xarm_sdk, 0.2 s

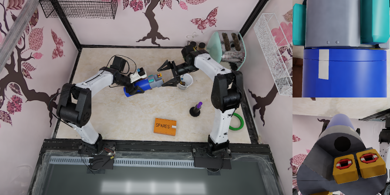R 350 -38 190, -22 92 -33, -97 -24 -2, 94. L 326 77 121, 7 -74 -67, -97 -21 12, 64. Camera -130 20 875, 46 3 -89, 3 -100 -2
right.set_servo_cartesian([350.1, -38.2, 189.6, -176.1, 70.6, -72.5])
right.set_gripper_position(847)
left.set_servo_cartesian([325.5, 77.3, 121.5, 169.4, -47.4, -70.1])
left.set_gripper_position(576)

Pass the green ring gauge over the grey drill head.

right.set_servo_cartesian([350.9, -74.4, 185.5, -171.8, 67.5, -68.1])
right.set_gripper_position(845)
left.set_servo_cartesian([325.7, 74.9, 124.6, 168.9, -48.1, -69.9])
left.set_gripper_position(204)
